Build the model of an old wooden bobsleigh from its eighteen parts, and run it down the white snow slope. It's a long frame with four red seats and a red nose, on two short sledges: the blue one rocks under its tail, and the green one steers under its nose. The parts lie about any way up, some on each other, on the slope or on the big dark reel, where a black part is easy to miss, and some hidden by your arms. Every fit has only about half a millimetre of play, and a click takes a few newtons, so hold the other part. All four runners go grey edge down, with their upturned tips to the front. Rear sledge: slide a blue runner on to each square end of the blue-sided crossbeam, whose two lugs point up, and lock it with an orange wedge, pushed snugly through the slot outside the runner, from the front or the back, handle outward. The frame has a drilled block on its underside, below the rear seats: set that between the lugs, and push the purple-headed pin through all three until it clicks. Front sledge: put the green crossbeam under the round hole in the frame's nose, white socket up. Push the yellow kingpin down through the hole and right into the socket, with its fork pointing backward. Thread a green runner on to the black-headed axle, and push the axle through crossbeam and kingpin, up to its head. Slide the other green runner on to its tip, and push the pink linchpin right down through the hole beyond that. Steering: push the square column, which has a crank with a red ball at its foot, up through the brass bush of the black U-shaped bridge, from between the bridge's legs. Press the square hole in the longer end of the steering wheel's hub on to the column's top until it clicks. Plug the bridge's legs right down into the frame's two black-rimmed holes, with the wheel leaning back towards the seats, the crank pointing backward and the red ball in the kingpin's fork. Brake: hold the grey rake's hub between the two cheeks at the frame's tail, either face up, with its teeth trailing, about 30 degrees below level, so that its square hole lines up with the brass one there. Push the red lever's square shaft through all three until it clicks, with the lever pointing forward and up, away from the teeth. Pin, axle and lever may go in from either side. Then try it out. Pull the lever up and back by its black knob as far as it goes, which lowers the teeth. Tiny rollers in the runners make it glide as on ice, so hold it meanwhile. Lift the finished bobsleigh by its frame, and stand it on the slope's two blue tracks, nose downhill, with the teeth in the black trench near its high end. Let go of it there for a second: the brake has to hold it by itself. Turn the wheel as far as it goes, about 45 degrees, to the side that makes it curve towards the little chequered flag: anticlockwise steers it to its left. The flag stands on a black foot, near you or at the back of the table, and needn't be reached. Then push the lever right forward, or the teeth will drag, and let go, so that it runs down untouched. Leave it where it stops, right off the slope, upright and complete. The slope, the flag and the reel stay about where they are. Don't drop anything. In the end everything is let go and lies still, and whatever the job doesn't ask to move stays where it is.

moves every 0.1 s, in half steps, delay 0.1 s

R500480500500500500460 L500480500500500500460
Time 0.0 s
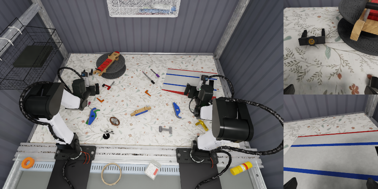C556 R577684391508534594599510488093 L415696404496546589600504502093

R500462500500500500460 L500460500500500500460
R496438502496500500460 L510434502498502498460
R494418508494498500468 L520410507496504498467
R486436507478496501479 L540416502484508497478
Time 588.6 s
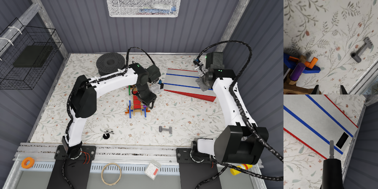C556 R582657376526579555584453528013 L510684353527595481559469425028

R532502460511540532490 L549520482530538499500
R530502461513540531490 L549518480530538497500
R530502461513540531490 L549518480530538497500
R530502459515540531490 L547516480530538497500
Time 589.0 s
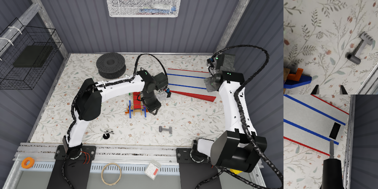C556 R590655371529579554593463504013 L515688346522596483543475413028

R528502459515540531490 L547518478528538497500
R526502459515540531490 L549518478528538495500
R524502461517540531490 L549516476528538495500
R520502461517540529490 L547514476530538495500
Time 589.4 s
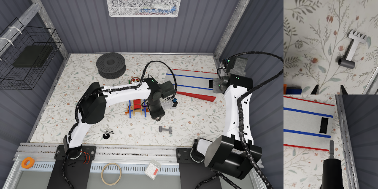C556 R597653364532578554595475479013 L519692340518597486526482405028

R516504463517536527490 L545512478530536495500
R507506472513526523490 L540508488526528493500
R503510476511522520490 L536506494524522493500
R499510482511518518490 L534502498522518493500
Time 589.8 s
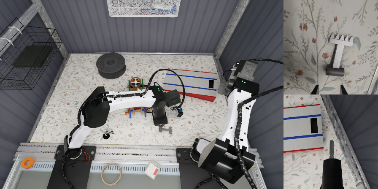C556 R602651359535577553590487459013 L523695333515598490509489401028

R501510482511516516490 L532502499520516493500
R501508484509514514490 L532502497518516493500
R498510490507508512490 L528498501516512491500
R496510492507506512490 L528498503516510491500
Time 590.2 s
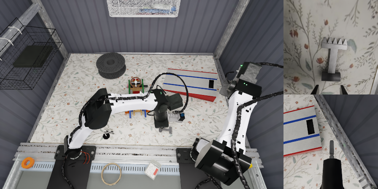C556 R604651356536577553586493450013 L524697331514599492501492400028

R496508490506506510490 L528498501516512491500
R497506488508508510490 L530500497516512493500
R496506490506508510490 L528502495516512493500
R496510492504504508490 L526500501514508493500
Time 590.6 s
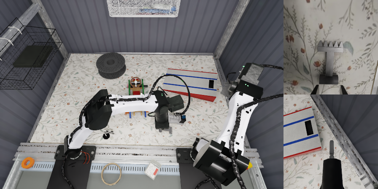C556 R605650355537576553584497446013 L526697330515599494496494400028

R492512496502500508490 L522496507514504493500
R492510498502498506490 L521494511512502493500
R492510500 L520494509512502493500
R492510500 L520494509512502493500
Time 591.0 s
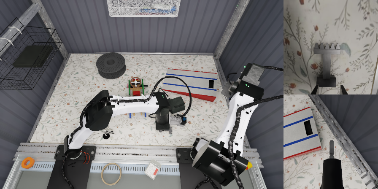C556 R605651354537577553583499444013 L526698329514599494494495400028

R494510500 L518494507510502494500
R496506500 L514496505506500494500
L510498504
R500496504 L504500502
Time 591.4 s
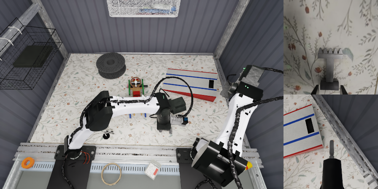C556 R604652354534577553583501445013 L528697330517599498493500400028

R502496504
R502498504
R502498502
R502498502
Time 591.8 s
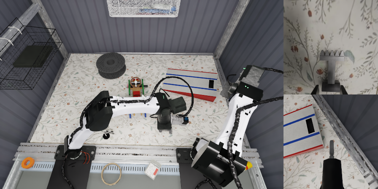C556 R604652354534577554583501445013 L529697331518598499493500400028

hold
hold
hold
hold
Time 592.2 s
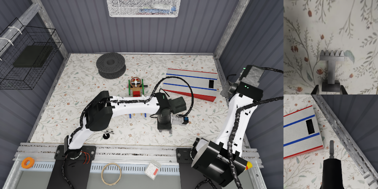C556 R604652354535577554583501445013 L529697331518598499493500400028

hold
L500510494498502500500
L502520492496504500500
L502520492
L504522492
L504526494
L502524492
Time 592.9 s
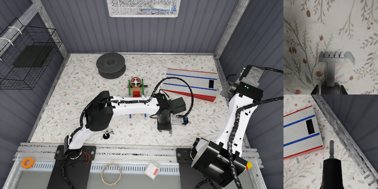C556 R604652354535577554583501445013 L529698330518598499493500400028

L502526492
L504526494
L504524494
L504528494
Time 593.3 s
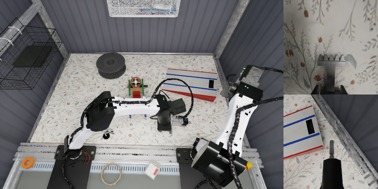C556 R604652354535577554583501445013 L530700330519598499493500400028

L502528492
L502524492
L502520492
L502516494
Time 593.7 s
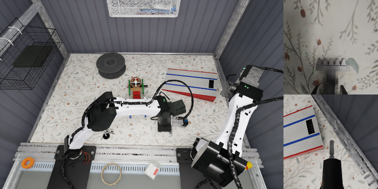C556 R604652354535577554583501445013 L530703330518598499492500400028

L500514494
L500512494
L498512494
L498512494
L498510494
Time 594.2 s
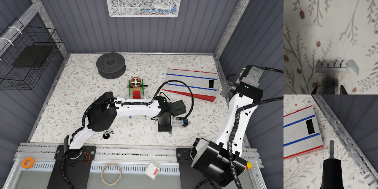C556 R604652354535577554583501445013 L530703330519598498492500400028

L498508496
L500504496
hold
hold
